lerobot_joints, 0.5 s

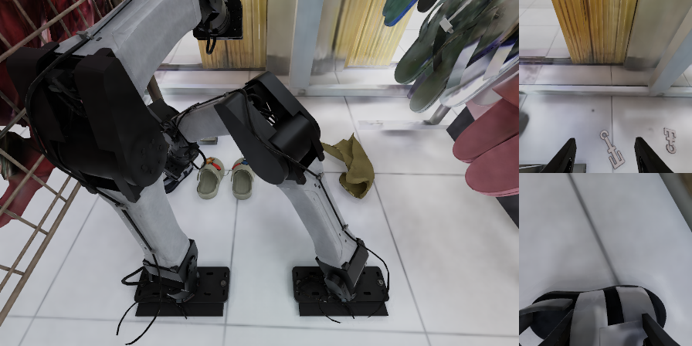R joints 52 126 91 -27 -5 -11, 312 252 34, 22 43 -88, 90 -44 1, 54. L joints -13 98 104 -38 -11 -7, 493 86 340, 86 0 -52, 0 -100 0, 55. Camera -113 -1 561, 61 1 -79, 0 -100 -1
{"right_j1.pos": 52.0, "right_j2.pos": 125.5, "right_j3.pos": 91.0, "right_j4.pos": -27.1, "right_j5.pos": -5.0, "right_j6.pos": -11.0, "right_grip.pos": 57, "left_j1.pos": -13.3, "left_j2.pos": 98.1, "left_j3.pos": 103.8, "left_j4.pos": -37.7, "left_j5.pos": -11.3, "left_j6.pos": -7.2, "left_grip.pos": 59}

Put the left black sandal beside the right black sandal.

{"right_j1.pos": 49.1, "right_j2.pos": 104.4, "right_j3.pos": 85.6, "right_j4.pos": -43.8, "right_j5.pos": -6.9, "right_j6.pos": -15.5, "right_grip.pos": 42, "left_j1.pos": -13.3, "left_j2.pos": 98.1, "left_j3.pos": 103.8, "left_j4.pos": -37.7, "left_j5.pos": -11.3, "left_j6.pos": -7.2, "left_grip.pos": 60}
